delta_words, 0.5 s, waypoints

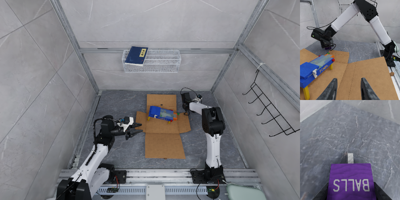R 401 853 638, 65 61 45, 58 -2 -82, 58. L -52 650 328, 98 8 18, 19 -2 -98, 35. Camera 889, 1 77 64, 100 -1 0

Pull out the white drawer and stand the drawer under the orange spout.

R left 29 up 73 near 30 tipnear 2 ccw 15 close 13 L right 0 tipaway 0 close 1
